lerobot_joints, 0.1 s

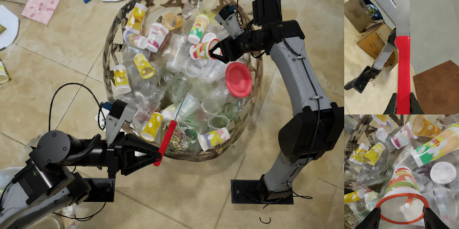R joints 9 115 105 -57 -37 -21, 446 -138 384, 23 64 -73, 66 -65 -37, 60. L joints -48 43 47 -4 42 -60, 93 36 573, -1 -100 -1, -50 0 87, 18. Camera 47 -2 1085, 25 1 -97, 1 -100 -1
{"right_j1.pos": 9.2, "right_j2.pos": 115.1, "right_j3.pos": 105.4, "right_j4.pos": -56.7, "right_j5.pos": -36.8, "right_j6.pos": -20.8, "right_grip.pos": 65, "left_j1.pos": -48.3, "left_j2.pos": 43.1, "left_j3.pos": 47.0, "left_j4.pos": -4.3, "left_j5.pos": 42.5, "left_j6.pos": -59.8, "left_grip.pos": 20}

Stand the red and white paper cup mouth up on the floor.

{"right_j1.pos": 9.0, "right_j2.pos": 113.3, "right_j3.pos": 115.1, "right_j4.pos": -65.2, "right_j5.pos": -38.0, "right_j6.pos": -21.6, "right_grip.pos": 63, "left_j1.pos": -48.3, "left_j2.pos": 43.1, "left_j3.pos": 47.0, "left_j4.pos": -4.3, "left_j5.pos": 42.5, "left_j6.pos": -59.8, "left_grip.pos": 0}
